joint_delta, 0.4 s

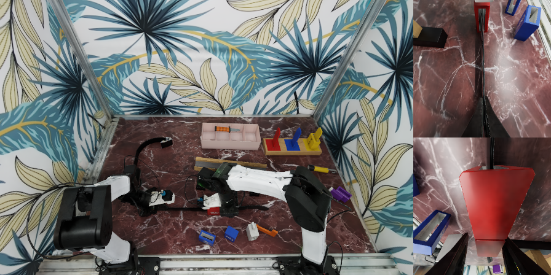R joints 55 112 80 -67 7 -32, 194 -50 46, -3 -19 -98, 100 -4 -2, 52. L joints 4 88 37 -42 41 96, 204 208 28, -2 -66 -75, -100 3 0, 3. Camera -116 55 865, 63 -1 -77, -1 -100 1

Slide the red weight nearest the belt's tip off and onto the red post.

R501499492521501511496 L500500500500500500497
